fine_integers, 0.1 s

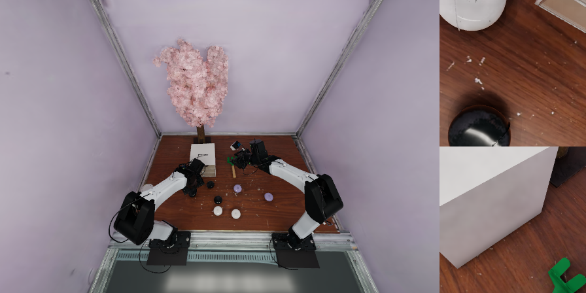R 386 -21 175, 45 69 -57, 83 -55 0, 47. L 255 214 76, 26 7 -96, 50 -86 8, 70. Camera -116 50 876, 64 2 -77, 1 -100 -1
38558,-2094,17484,-21574,-11619,-11295,4731,25469,21356,7628,29951,8305,4224,7005

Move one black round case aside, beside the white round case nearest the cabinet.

38558,-2090,17476,-21569,-11621,-11317,4634,22819,22144,6436,30691,8359,2697,7112
